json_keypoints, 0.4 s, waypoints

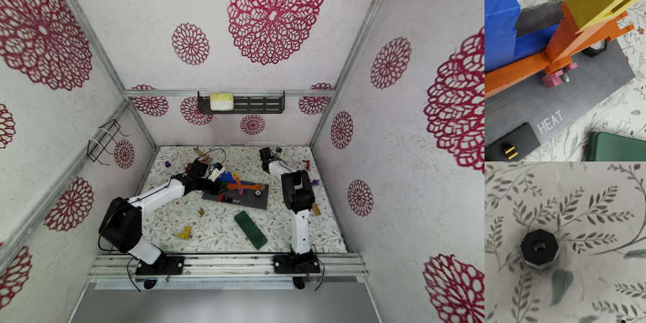R 522 -269 66, 57 -38 -73, -54 -84 3, 59. L 317 29 144, 22 -68 -70, -60 -65 45, 27. Camera -118 -61 887, 64 -1 -77, -1 -100 0
{"right": {"points": [453.6, -222.6, 152.9, 542.8, -235.5, 64.5, 500.5, -302.0, 66.6]}, "left": {"points": [291.3, 111.4, 228.0, 303.0, 13.9, 155.1, 331.7, 44.9, 133.6]}}

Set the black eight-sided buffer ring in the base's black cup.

{"right": {"points": [442.0, -251.9, 164.2, 535.1, -235.9, 80.1, 513.7, -312.8, 79.8]}, "left": {"points": [291.4, 111.3, 228.1, 303.3, 14.0, 155.0, 331.6, 44.7, 133.7]}}
